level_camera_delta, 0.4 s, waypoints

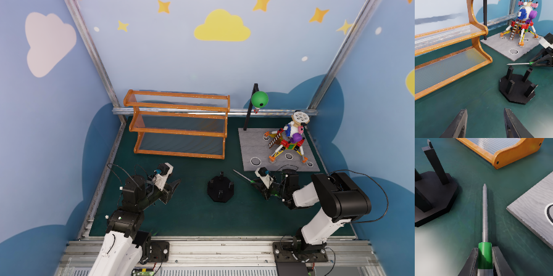R 248 857 430, -67 51 53, 63 1 78, 15. L -115 683 359, 59 34 74, 78 0 -62, 44. Camera 882, 2 77 64, 100 -2 0

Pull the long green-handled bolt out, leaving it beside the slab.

R500502503500501499485 L500500500500500500501
